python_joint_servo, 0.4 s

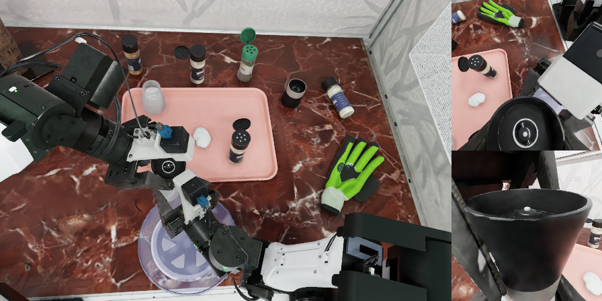R joints 72 98 25 73 36 3, 218 39 160, 82 58 0, 58 -81 -6, 51. L joints -34 84 77 -58 39 58, 215 32 214, -9 -70 -71, -99 17 -4, 52. Camera 7 -1 711, 43 -11 -89, -6 -99 10
right.servo_j([1.253, 1.711, 0.429, 1.279, 0.637, 0.060])
right.gripper.move(0.051)
left.servo_j([-0.599, 1.474, 1.339, -1.017, 0.677, 1.015])
left.gripper.move(0.052)

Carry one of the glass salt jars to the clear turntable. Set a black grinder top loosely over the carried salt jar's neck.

right.servo_j([1.249, 1.713, 0.426, 1.280, 0.624, 0.054])
right.gripper.move(0.010)
left.servo_j([-0.604, 1.474, 1.350, -1.046, 0.675, 1.015])
left.gripper.move(0.069)
